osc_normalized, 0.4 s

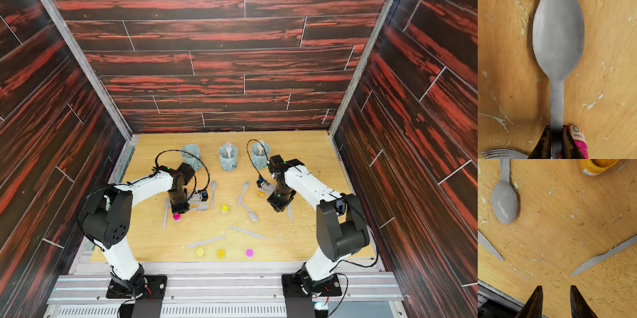R 263 -216 87, -5 0 -100, 73 -68 -4, 28. L 281 183 29, -5 2 -100, -97 -25 4, 10. Camera -114 -63 881, 62 1 -78, -1 -100 -1

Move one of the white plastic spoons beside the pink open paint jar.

[0.096, -0.205, 0.005, 0.000, 0.002, -0.208, 0.38, -0.009, 0.006, -0.072, 0.005, 0.007, -0.005, 0.88]
